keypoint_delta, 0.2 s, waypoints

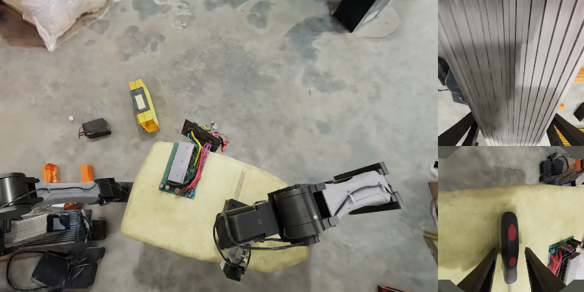R 20 578 -23, -41 91 -10, -88 -36 32, 48. L -709 813 -65, 2 100 0, -28 0 96, 90. Camera 985, -1 96 29, 100 1 0

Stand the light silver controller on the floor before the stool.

R500500500504502499496498501 L500500500499500504501500496
